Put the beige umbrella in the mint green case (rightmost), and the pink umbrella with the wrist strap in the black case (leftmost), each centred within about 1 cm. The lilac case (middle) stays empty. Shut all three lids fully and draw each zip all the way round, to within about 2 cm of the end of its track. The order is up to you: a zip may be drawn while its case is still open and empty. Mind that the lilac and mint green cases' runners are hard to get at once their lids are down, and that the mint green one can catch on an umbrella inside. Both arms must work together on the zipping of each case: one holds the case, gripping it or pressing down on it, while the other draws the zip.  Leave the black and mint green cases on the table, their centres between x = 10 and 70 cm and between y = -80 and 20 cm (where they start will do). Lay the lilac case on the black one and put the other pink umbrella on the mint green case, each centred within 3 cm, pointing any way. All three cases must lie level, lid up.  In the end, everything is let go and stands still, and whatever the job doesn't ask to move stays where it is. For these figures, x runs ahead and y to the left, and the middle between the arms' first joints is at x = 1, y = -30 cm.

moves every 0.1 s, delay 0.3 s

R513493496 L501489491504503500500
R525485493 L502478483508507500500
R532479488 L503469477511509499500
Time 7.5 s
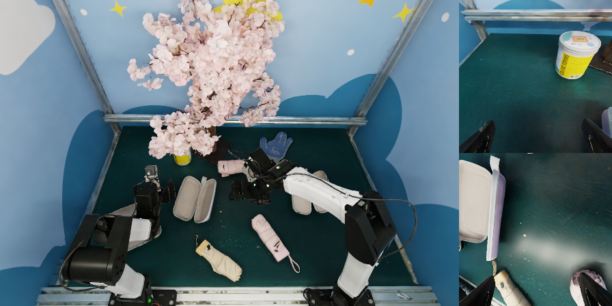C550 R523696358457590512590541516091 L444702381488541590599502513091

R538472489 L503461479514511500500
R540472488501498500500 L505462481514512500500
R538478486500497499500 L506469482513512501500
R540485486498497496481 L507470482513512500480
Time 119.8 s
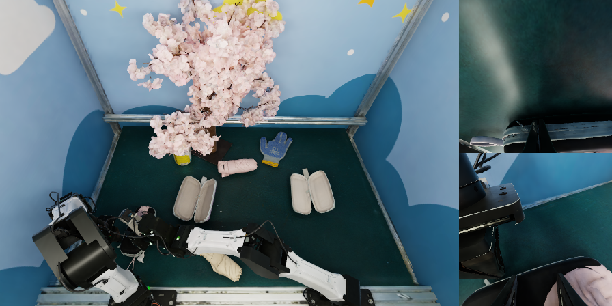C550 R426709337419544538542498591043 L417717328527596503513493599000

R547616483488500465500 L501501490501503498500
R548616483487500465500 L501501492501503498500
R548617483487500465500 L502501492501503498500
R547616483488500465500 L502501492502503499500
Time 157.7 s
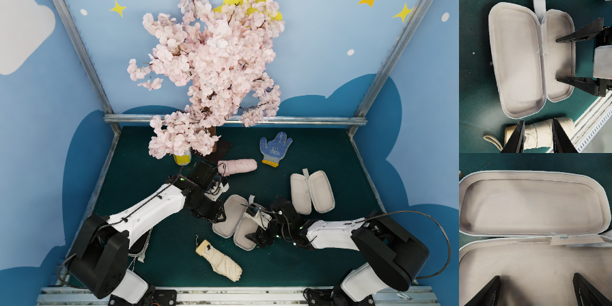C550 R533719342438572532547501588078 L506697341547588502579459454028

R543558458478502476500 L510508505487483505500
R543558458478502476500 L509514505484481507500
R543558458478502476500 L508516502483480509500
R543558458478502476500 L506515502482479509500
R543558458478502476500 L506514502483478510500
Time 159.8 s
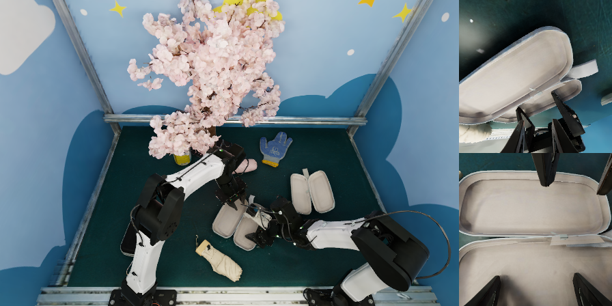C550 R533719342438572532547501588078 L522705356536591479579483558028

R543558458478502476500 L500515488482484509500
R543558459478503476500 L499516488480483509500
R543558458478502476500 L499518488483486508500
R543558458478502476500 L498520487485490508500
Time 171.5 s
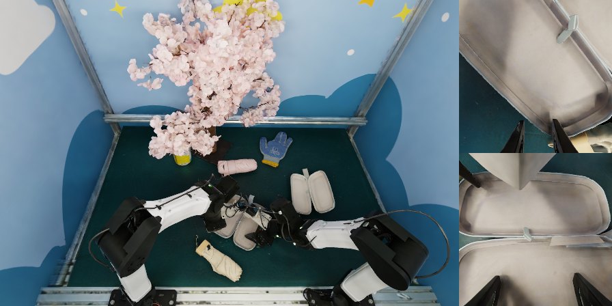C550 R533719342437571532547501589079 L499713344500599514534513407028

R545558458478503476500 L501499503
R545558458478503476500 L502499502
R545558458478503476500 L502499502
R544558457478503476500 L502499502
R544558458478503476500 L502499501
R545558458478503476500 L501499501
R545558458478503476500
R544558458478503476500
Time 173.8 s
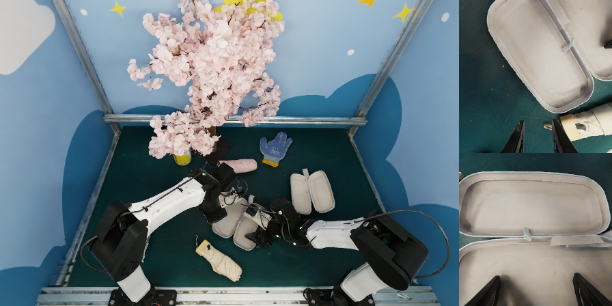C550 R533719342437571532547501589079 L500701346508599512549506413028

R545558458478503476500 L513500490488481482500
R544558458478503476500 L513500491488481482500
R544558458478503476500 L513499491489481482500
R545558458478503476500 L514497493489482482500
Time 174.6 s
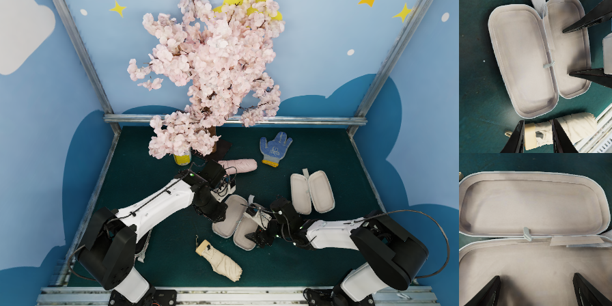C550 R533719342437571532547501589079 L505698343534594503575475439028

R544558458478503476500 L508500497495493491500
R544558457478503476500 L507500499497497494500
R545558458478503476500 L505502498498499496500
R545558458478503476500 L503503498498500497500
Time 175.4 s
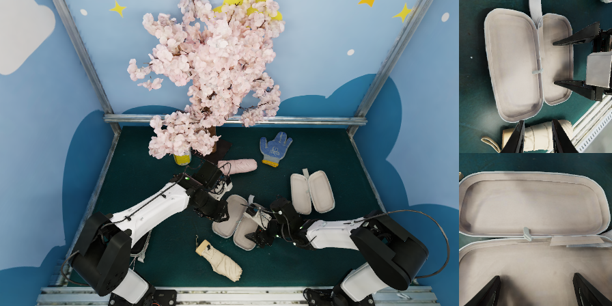C550 R533719342437571532547501589079 L508697342545589503579461453028

R545558457478503476500
R545558458478503476500
R545558458478503476500
R545558458478503476500
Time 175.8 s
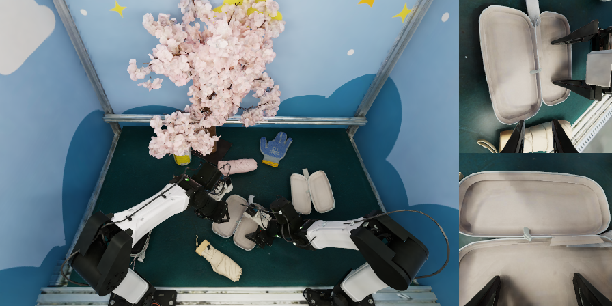C550 R533719342437571532547501589079 L509697341547588502578459453028

R545558458478503476500 L501502501495494502500
R544558458478503476500 L503504502491488505500
R545558458478503476500 L505505503487483507500
R545558458478503476500 L507507504485480509500
R545558458478503476500 L506509503484479510500
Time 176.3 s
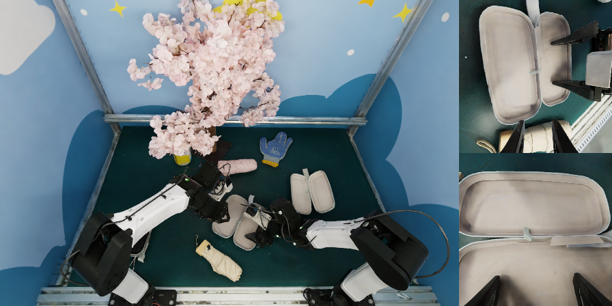C550 R533719342437571532547501589079 L509697341547588502579459455028

R544558458478503476500 L505510500483479511500
R545558458478503476500 L504510500483478511500
R545558458478503476500 L504510499482478512500
R545558458478503476500 L503511499482478512500
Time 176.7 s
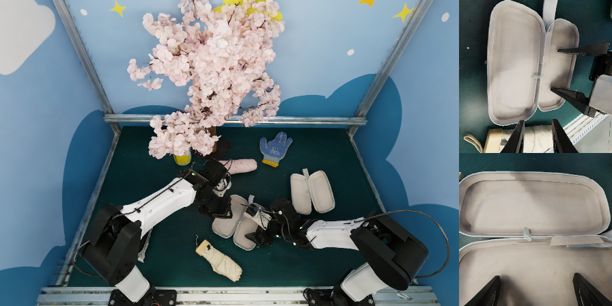C550 R533719342437571532547501589079 L511699344542591498588458479028

R545558458478503476500 L503511498482478512500
R545558458478503476500 L502511497482478513500
R545558458478503476500 L503511496482478513500
R545558458478503476500 L504512497482479513500
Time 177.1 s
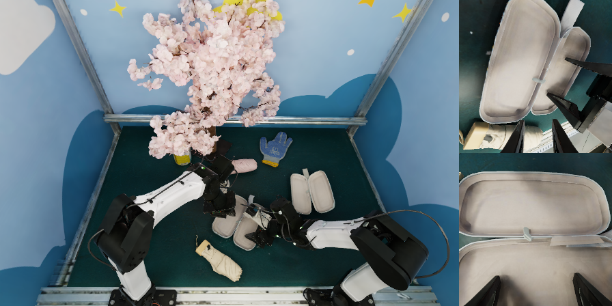C550 R533719342437571532547501589079 L513700345538592492593462501028

R545558458478503476500 L504513497481479513500
R545558458478503476500 L505514496481479513500
R544558458478503476500 L506514495480479513500
R545558458478503476500 L506514493480479512500
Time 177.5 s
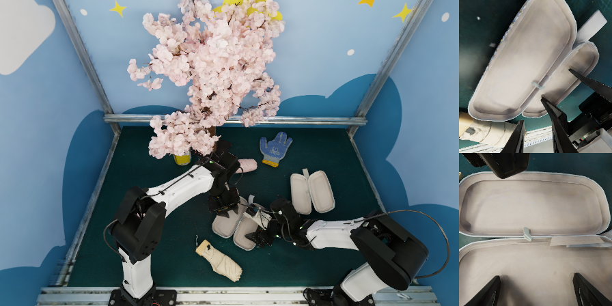C550 R533719342437571532547501589079 L516702347534593486592470525028

R545558458478503476500 L506513492480479512500
R545558458478503476500 L504513490479479512500
R545558458478503476500 L504512490479479512500
R545558458478503476500 L502512490478479512500
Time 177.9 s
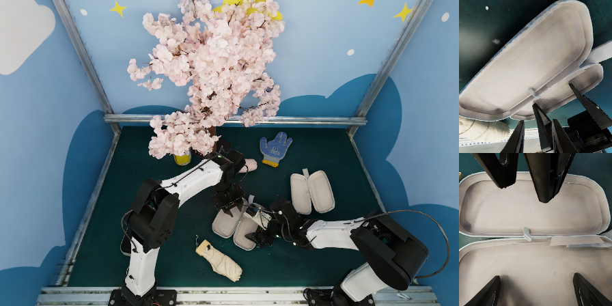C550 R533719342437571532547501589079 L519705349530593479586482547028

R545558458478503476500 L501511489478478513500
R545558458478503476500 L500510487478478513500
R545558458478503476500 L498510488478478513500
R545558458478503476500 L496511488481483511500
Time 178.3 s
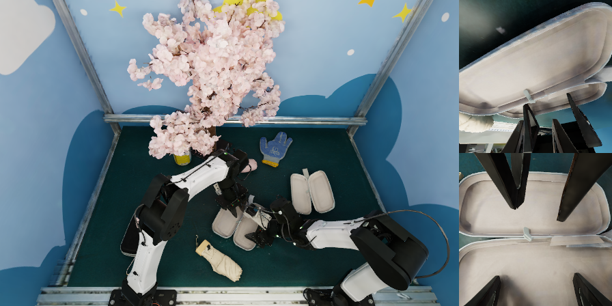C550 R533719342437571532547501589079 L522707350530591471576496565028

R544558458478503476500 L494513489485488510500
R545558458478503476500 L493514490488492508500
R545558458478503476500 L494512490490495507500
R545558458478503476500 L494511490491497507500
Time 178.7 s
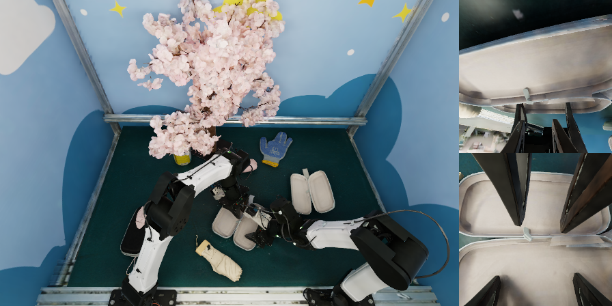C550 R533719342437571532547501589079 L523709349530588464563510577028

R545558458478503476500 L494510491492498506500
R545558458478503476500 L493509491493498506500
R544558458478503476500 L494508491493498506500
R545558458478503476500 L494507491493499506500
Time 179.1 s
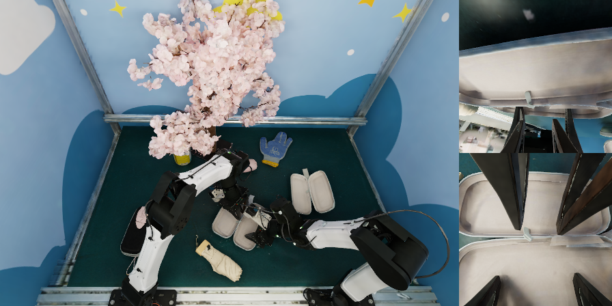C550 R533719342437571532547501589079 L523711349530587462559514579028

R545558458478503476500 L494507492494499505500
R545558458478503476500 L495504494496500504500
R545558457478503476500 L497499497
R545558458478503476500 L499498499
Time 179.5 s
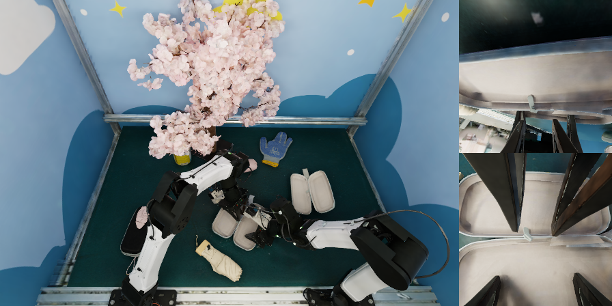C550 R533719342437571532547501589079 L522712348529587459558518579028

R545558458478503476500
R545558458478503476500
R545558458478503476500
R545558458478503476500
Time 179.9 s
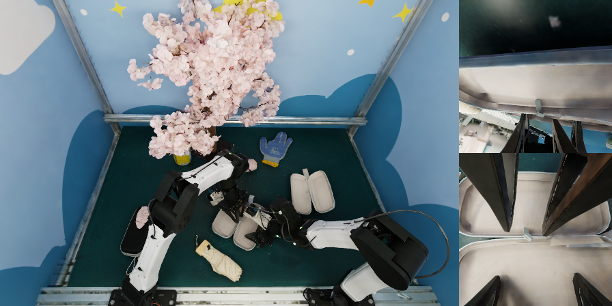C550 R533719342437571532547501589079 L521712347527586457557522579028

R545558457478503476500 L500504500
R545558458478503476500 L500507500
R545558458478503476500 L500508500
R545558458478503476500 L500509500
R544558458478503476500 L500509500
R545558458478503476500 L500509500
R545558458478503476500 L500509500
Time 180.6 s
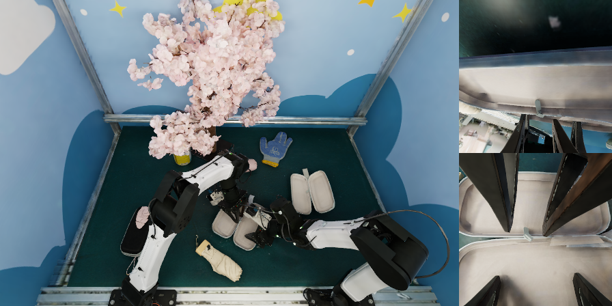C550 R533719342437571532547501589079 L521713347527586456557522579028

R545558458478503476500 L500508500
R544558458478503476500 L500507500
R545558458478503476500 L500506500
R545558458478503476500 L499506500
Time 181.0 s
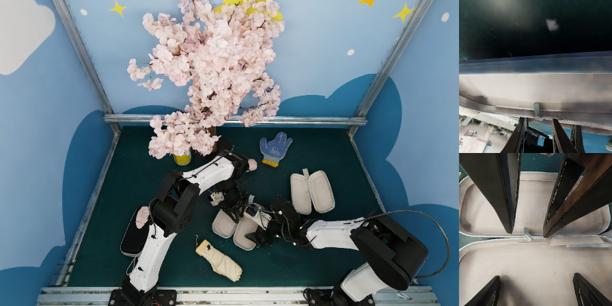C550 R533719342437571532547501589079 L521714347527586457557522579028

R545558457478503476500 L500505500
R545558458478503476500 L500503500
R545558458478503476500
R545558457478503476500
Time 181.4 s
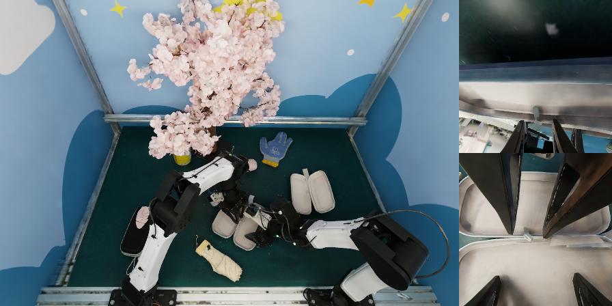C550 R533719342437571532547501589079 L521715347526586457557522579028

R545558458478503476500 L501502500
R545558458478503476500 L500503500
R545558458478503476500 L500503500
R545558457478503476500 L500503501
R545558458478503476500 L500503500
R545558458478503476500 L500503501
R545558458478503476500 L500503500
R545558458478503476500 L500503501
R545558457478503476500 L500503500
R545558457478503476500 L500503500
R545558457478503476500 L501500500
R545558458478503476500 L501498500
R545558458478503476500 L500498498
R545558458478503476500 L499498497
R545558458478503476500 L496498494
R545558458478503476500 L494497491
R545558458478503476500 L493497488
R545558457478503476500 L492497486
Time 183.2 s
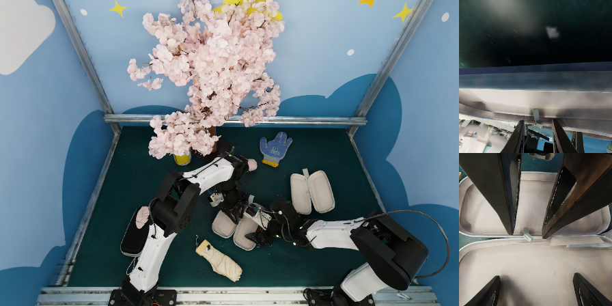C550 R533719342437571532547501589079 L521715347527586457557522579028

R545558458478503476500 L491496485497500502500
R545558458478503476500 L491496483497500502500
R545558458478503476500 L490495482496501502500
R545558458478503476500 L490495481496501502500
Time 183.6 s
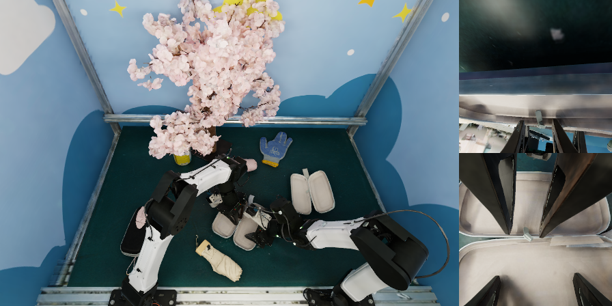C550 R533719342437571532547501589079 L520715346529587460558518580028

R545558458478503476500 L489495479496503502500
R545558458478503476500 L487495477497506501500
R545558457478503476500 L486495475499510501500
R545558457478503476500 L485495474501514501500
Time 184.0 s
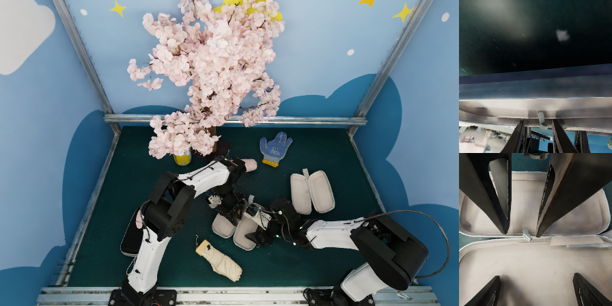C550 R533719342437571532547501589079 L520715346530587462558515580028

R545558458478503476500 L485495474502516502500
R545558458478503476500 L486494474503517503500
R545558457478503476500 L487494476500513504500
R545558457478503476500 L488495479498509504500
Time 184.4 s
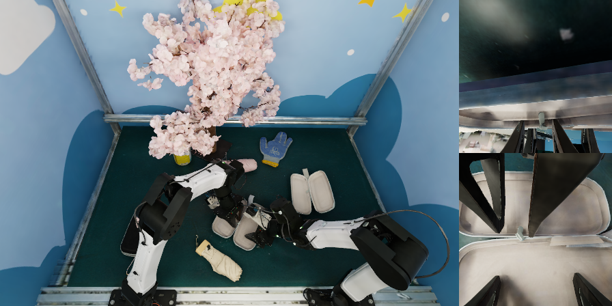C550 R533719342437571532547501589079 L519715344531588465563509577028

R545558458478503476500 L489495481496506504500
R545558458478503476500 L490495481495505504500
R545558458478503476500 L490495481495504504500
R545558457478503476500 L490495481495504505500
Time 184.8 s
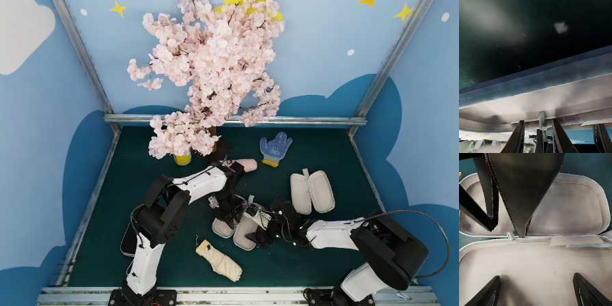C550 R533719342437571532546501589079 L518715343528590467570504571028

R545558457478503476500 L490495482495503505500
R545558458478503476500 L492495484494502504500
R545558457478503476500 L493496487495501503500
R545558458478503476500 L495497492496500502500
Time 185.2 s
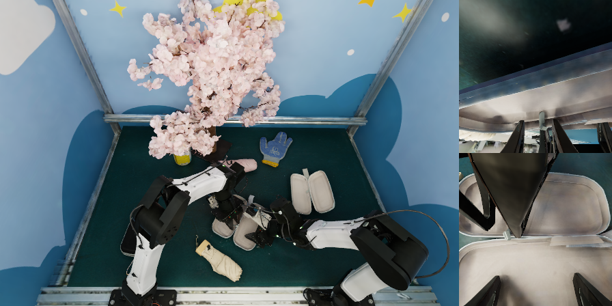C550 R533719342437571532546501589079 L517715341527590467572504570028

R545558458478503476500 L497498495
R545558458478503476500 L499498498
R545558457478503476500 L501498502
R545558457478503476500 L503499504
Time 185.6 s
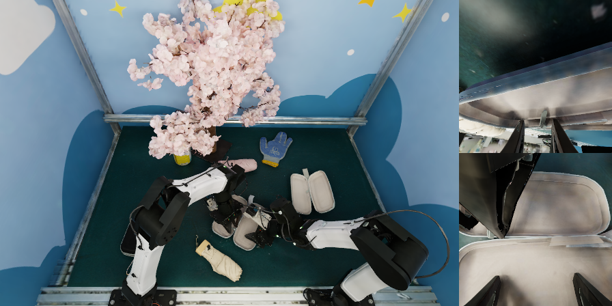C550 R533719342437571532546501589079 L515715338523590463573510568028

R545558458478503476500 L504499506502499498500
R545558457478503476500 L505499507503499497500
R545558458478503476500 L505499507503499497500
R545558457478503476500 L505499507503499497500
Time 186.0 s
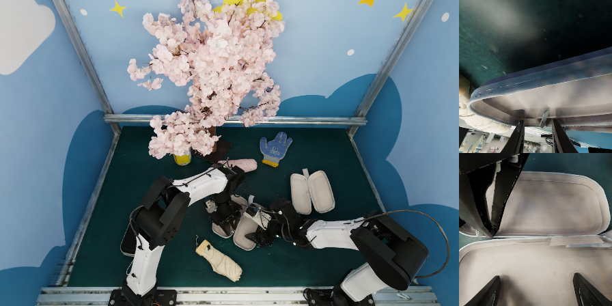C550 R533719342437571532546501589079 L514714336521589460573513567028

R545558457478503476500 L505499507503499497500
R545558457478503476500 L505499506503499497500
R545558458478503476500 L505499506503500497500
R545558458478503476500 L505499505502500498500
R545558457478503476500 L503499504
R545558457478503476500 L503499503
R545558458478503476500 L502499503
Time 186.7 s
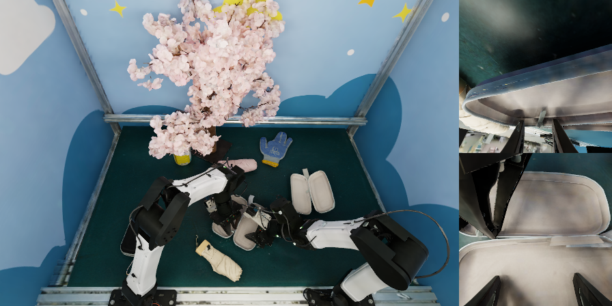C550 R533719342437571532546501589079 L515714336522589461573512568028

R545558458478503476500 L500499500504504499500
R545558457478503476500 L498499498507509499500
R545558457478503476500 L495499495509512499500
R545558458478503476500 L490498491509515500500
R545558458478503476500 L488499492510517500500
